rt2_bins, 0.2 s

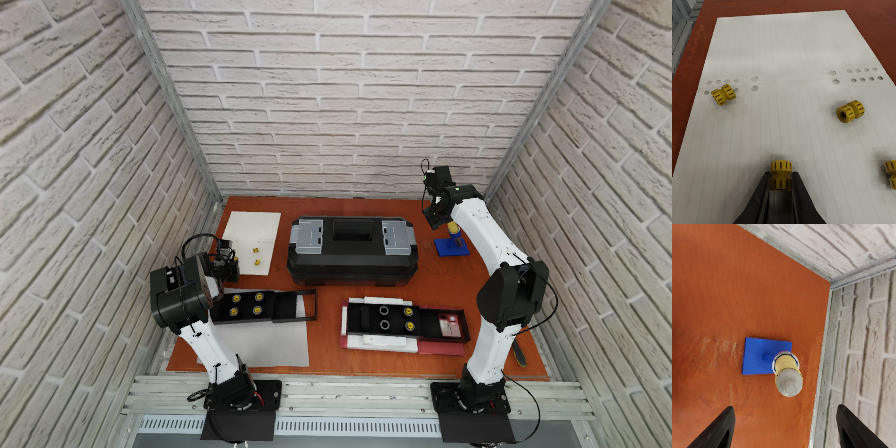R 473 -291 222, 49 -40 -77, 17 -83 54, 67. L 415 431 16, 82 -9 -56, -11 -99 0, 15. Camera -118 60 895, 63 0 -78, 1 -100 1

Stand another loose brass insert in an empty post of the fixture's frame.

0 128 128 128 128 128 128 74 127 127 149 139 129 116 232
